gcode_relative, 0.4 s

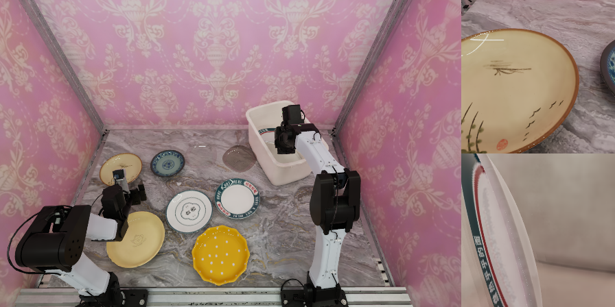R 531 -243 149, 56 8 -82, -82 -4 -56, 6. L 384 343 67, 90 18 -39, 18 -98 -4, 93. Camera -109 -46 883, 62 0 -78, 0 -100 0

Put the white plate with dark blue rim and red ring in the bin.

T1 G91 G1 X-0.5 Y1.6 Z-39.7 A0.6 B1.7 C0.3 S0.0
